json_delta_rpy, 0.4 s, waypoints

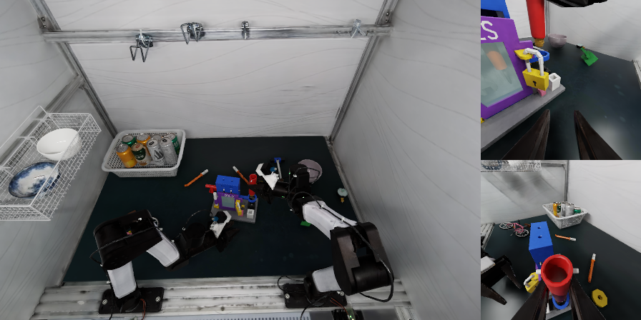R 336 -112 184, 43 86 -26, 89 -45 -1, 26. L 223 -36 58, 51 -81 -30, -83 -56 10, 33. Camera -138 -58 879, 65 -1 -76, -2 -100 -1

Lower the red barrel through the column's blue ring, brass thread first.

{"right": {"position": {"x": 0.8, "y": -2.3, "z": -20.6}, "rotation": {"roll": 0.1, "pitch": -0.1, "yaw": -0.4}, "grip": 0.00}, "left": {"position": {"x": 0.0, "y": 0.0, "z": -0.1}, "grip": 0.37}}
